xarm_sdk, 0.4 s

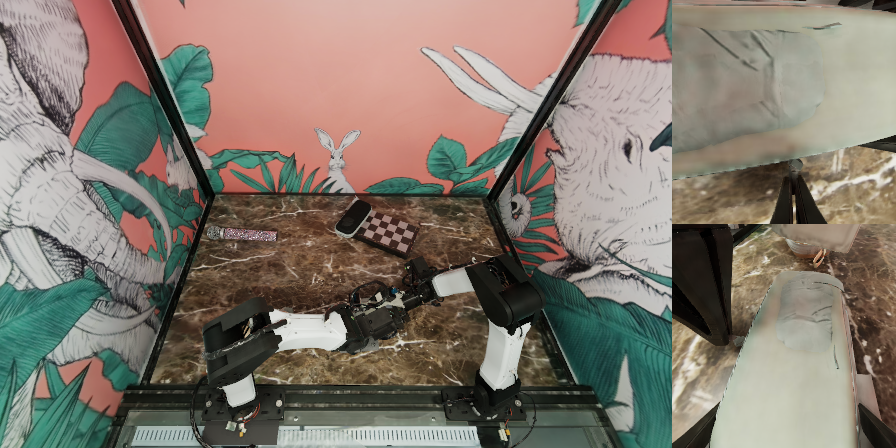R 233 -48 15, -23 86 -45, 97 25 0, 83. L 157 -1 27, 29 -19 -94, 2 -98 21, 4. Camera -129 87 894, 63 -2 -78, 0 -100 2
right.set_servo_cartesian([232.8, -48.1, 15.4, -179.6, -63.3, 104.5])
right.set_gripper_position(755)
left.set_servo_cartesian([157.4, -1.4, 26.8, 167.5, -16.5, 4.7])
left.set_gripper_position(37)

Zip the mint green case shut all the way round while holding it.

right.set_servo_cartesian([232.7, -50.0, 14.3, -178.1, -62.5, 102.4])
right.set_gripper_position(380)
left.set_servo_cartesian([159.7, -10.7, 28.7, 165.4, -16.5, 5.2])
left.set_gripper_position(0)
